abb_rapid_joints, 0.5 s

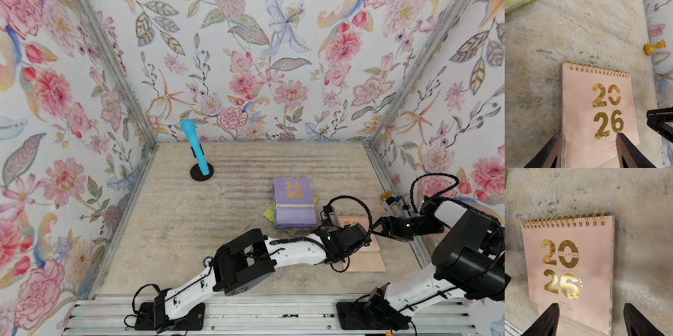R joints -39 97 57 -56 -28 -37, 249 -403 52, 22 43 -87, -1 -90 -44, 60. L joints -72 138 107 -16 -23 -73, 243 -263 60, 56 -49 -67, -3 -82 57, 50. Camera -61 60 798, 64 0 -77, 0 -100 0
T_ROB_R: MoveAbsJ [-39.2,97.3,56.9,-55.6,-28.3,-36.9], vmax, fine, tool0;
T_ROB_R: g_MoveTo 59.5;
T_ROB_L: MoveAbsJ [-72.4,137.7,106.8,-15.9,-22.8,-72.8], vmax, fine, tool0;
T_ROB_L: g_MoveTo 49.5;

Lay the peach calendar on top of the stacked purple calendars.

T_ROB_R: MoveAbsJ [-39.3,96.4,56.6,-55.6,-29.3,-38.1], vmax, fine, tool0;
T_ROB_R: g_MoveTo 59.9;
T_ROB_L: MoveAbsJ [-72.6,138.2,107.0,-15.1,-23.8,-72.4], vmax, fine, tool0;
T_ROB_L: g_MoveTo 48.8;
